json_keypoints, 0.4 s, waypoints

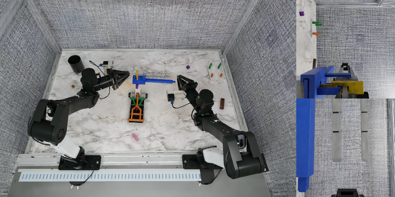R 359 -188 219, 89 45 0, 0 -2 100, 21. L 380 72 225, 42 -91 -1, -1 -2 100, 8. Camera -144 -15 923, 48 -2 -87, -1 -100 2
{"right": {"points": [251.9, -242.6, 218.5, 358.7, -187.7, 198.3, 358.9, -188.4, 239.6]}, "left": {"points": [329.4, 180.1, 225.9, 380.2, 71.3, 238.9, 380.5, 71.7, 210.6]}}

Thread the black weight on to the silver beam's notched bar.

{"right": {"points": [253.7, -225.8, 214.2, 361.0, -172.0, 204.9, 361.0, -172.2, 224.9]}, "left": {"points": [330.1, 180.9, 225.5, 379.9, 71.5, 237.8, 379.9, 71.9, 210.0]}}
